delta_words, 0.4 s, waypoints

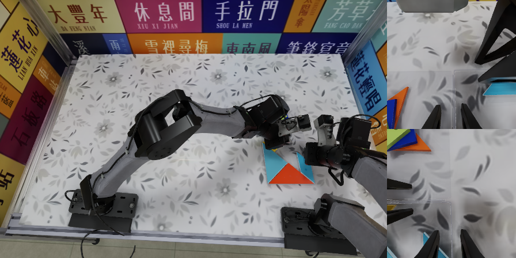R 342 708 275, -6 89 46, 100 9 -5, 28. L 284 710 324, 76 65 1, -1 2 -100, 28. Camera 726, -4 89 46, 100 4 0

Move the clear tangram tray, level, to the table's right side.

R right 10 up 79 away 5 tipaway 2 ccw 1 tipright 1 open 54 L left 18 up 80 near 4 tipnear 2 cw 1 tipright 1 open 54
